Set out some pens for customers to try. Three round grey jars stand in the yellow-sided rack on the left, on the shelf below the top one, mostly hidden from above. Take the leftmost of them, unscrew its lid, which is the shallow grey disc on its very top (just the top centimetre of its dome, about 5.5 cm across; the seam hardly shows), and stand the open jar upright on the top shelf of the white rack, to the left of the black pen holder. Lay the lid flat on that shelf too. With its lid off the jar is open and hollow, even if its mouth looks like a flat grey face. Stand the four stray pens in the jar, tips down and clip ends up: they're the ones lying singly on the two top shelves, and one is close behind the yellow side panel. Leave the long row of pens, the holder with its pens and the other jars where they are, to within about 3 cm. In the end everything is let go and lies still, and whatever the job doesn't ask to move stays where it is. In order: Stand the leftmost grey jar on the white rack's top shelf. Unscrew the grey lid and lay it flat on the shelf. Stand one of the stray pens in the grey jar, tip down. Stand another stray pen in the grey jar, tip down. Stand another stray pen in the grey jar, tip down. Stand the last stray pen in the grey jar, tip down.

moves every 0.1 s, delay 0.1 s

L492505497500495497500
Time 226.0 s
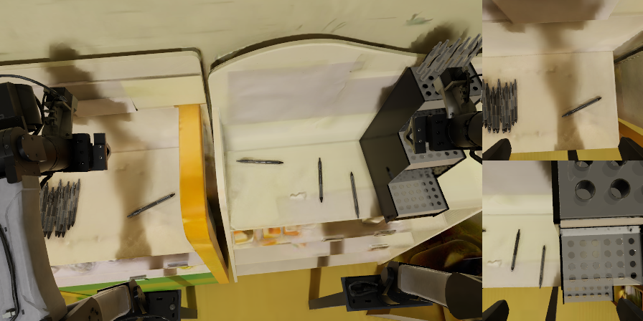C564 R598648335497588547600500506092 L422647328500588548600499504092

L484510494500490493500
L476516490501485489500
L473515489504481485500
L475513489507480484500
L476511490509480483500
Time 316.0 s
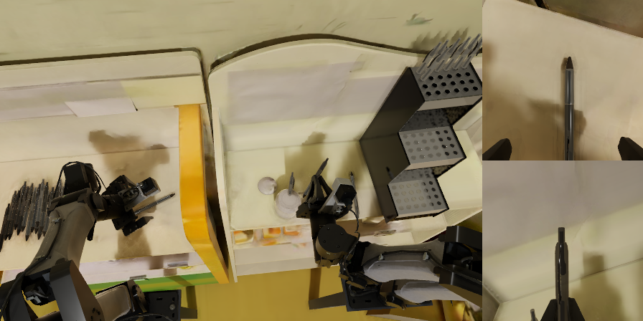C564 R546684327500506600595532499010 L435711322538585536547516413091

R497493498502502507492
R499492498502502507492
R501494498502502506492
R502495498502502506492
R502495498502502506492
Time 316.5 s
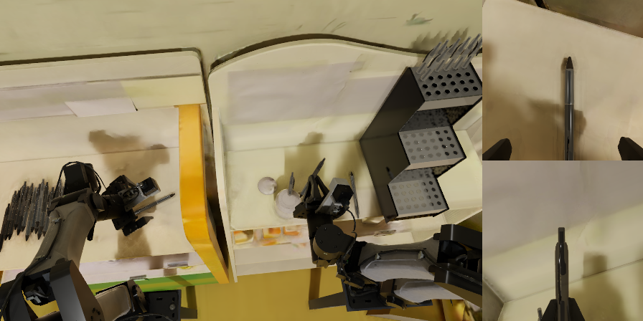C564 R545683327499506600594533499010 L435711322538585536547516413091

R502495498502502506492
R502495498502502505492
R503495498502502505492
R503495498502502505492
R503495498501502505492
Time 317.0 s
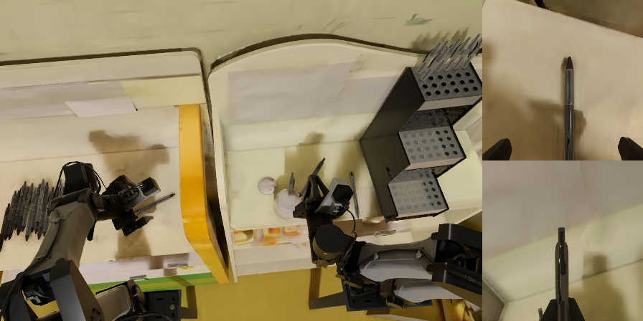C564 R544683327499505600594534499010 L435711322538585536547516413091

R503495498501502505492
R503496497501502504492
R503495498501502504492
R503495498501502504492
R503496498501502504492
R503495498501502505492
R503495498501502505492
R503495498501502505492
R503495498502502504492
R503495498502502504492
R502495498501502504492
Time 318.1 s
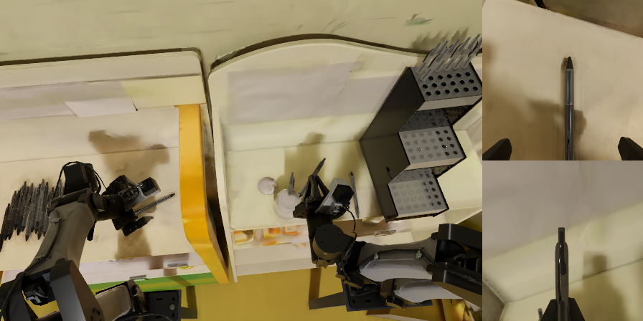C564 R545683327499505600594534499010 L435711322538585536547516413091

R502496498501502504492
R502496498501501504492
R502496498501501503492
R502496498501501503492
R494501504500503501492
R486505509500504498492
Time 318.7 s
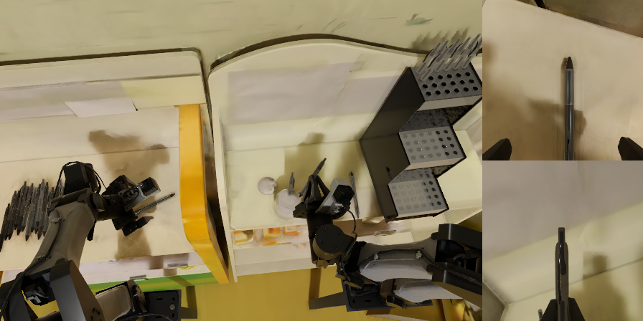C564 R545683327500505600594535499010 L435711322538585536547516413091

R482517506498502493492
R485525499497499490492
R494516495498499494492
R493514492499498494492
R493514492499498494492
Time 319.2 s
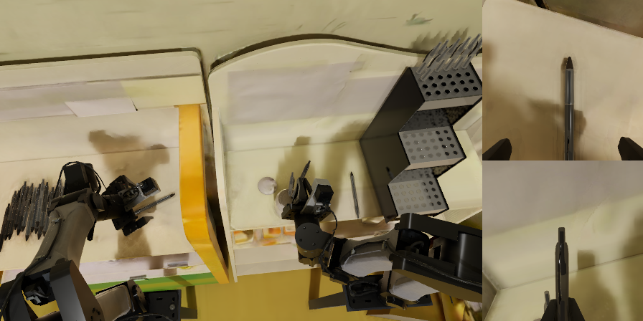C564 R538691328499510600597524499010 L435711322538585536547516413091

R493518492499497493492
R496510494500499495492
R497506495501499497492
R498505495501499498492
R498507495501499497492
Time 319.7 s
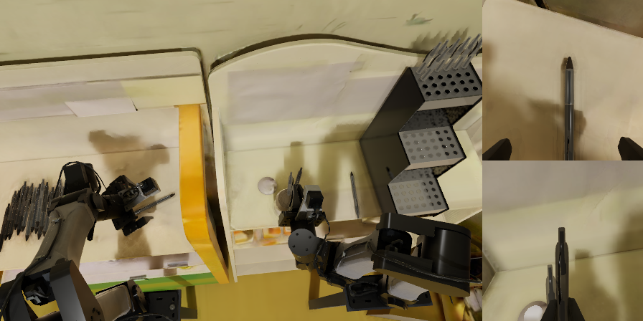C564 R536697326496512599599515502010 L435711322538585536547516413091

R499507494500499497492
R499506494500499497492
R499506495
R500509495500500496492
R500507496500500497492
